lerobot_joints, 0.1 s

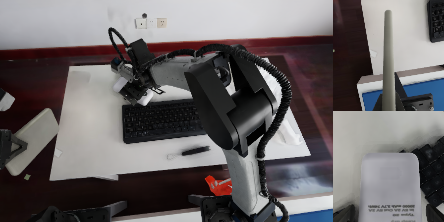R joints 30 129 86 -18 -15 -21, 427 69 34, 27 46 -85, 82 -57 -5, 86. L joints 28 62 61 -78 13 33, 182 284 221, 28 -11 -95, -12 -99 8, 11. Camera 72 -9 599, 41 -8 -91, -9 -100 4
{"right_j1.pos": 30.3, "right_j2.pos": 129.4, "right_j3.pos": 85.8, "right_j4.pos": -17.8, "right_j5.pos": -15.3, "right_j6.pos": -20.6, "right_grip.pos": 91, "left_j1.pos": 27.8, "left_j2.pos": 61.6, "left_j3.pos": 60.9, "left_j4.pos": -77.9, "left_j5.pos": 13.1, "left_j6.pos": 32.8, "left_grip.pos": 12}

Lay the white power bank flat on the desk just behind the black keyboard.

{"right_j1.pos": 30.3, "right_j2.pos": 129.4, "right_j3.pos": 85.8, "right_j4.pos": -17.7, "right_j5.pos": -15.3, "right_j6.pos": -20.6, "right_grip.pos": 87, "left_j1.pos": 27.8, "left_j2.pos": 61.6, "left_j3.pos": 60.9, "left_j4.pos": -77.9, "left_j5.pos": 13.1, "left_j6.pos": 32.8, "left_grip.pos": 0}
